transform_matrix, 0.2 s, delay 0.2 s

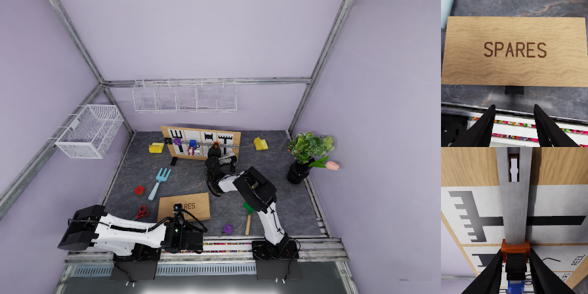R 466 -44 174, 99 -11 1, 1 1 -100, 38. L 87 108 61, 49 6 -87, 12 -99 0, 57. Camera -120 -66 886, 63 0 -77, -1 -100 -1
right matrix: -0.111 0.012 0.994 0.466 -0.994 0.010 -0.111 -0.044 -0.011 -1.000 0.011 0.174; gripper: 0.038
left matrix: 0.861 0.121 0.493 0.087 0.104 -0.993 0.062 0.108 0.497 -0.002 -0.868 0.061; gripper: 0.057

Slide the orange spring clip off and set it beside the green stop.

right matrix: -0.118 0.004 0.993 0.456 -0.993 0.004 -0.118 -0.101 -0.005 -1.000 0.004 0.173; gripper: 0.035
left matrix: 0.861 0.122 0.493 0.087 0.106 -0.993 0.061 0.108 0.497 0.000 -0.868 0.061; gripper: 0.058
